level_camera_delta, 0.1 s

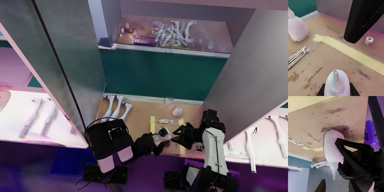R 164 794 318, -61 75 25, -39 -1 -92, 34. L 135 863 331, 79 39 46, 51 0 -86, 29. Camera 902, 2 82 57, 100 -3 0

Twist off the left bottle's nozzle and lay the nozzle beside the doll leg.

R499499500500500500499 L501500498500501500471
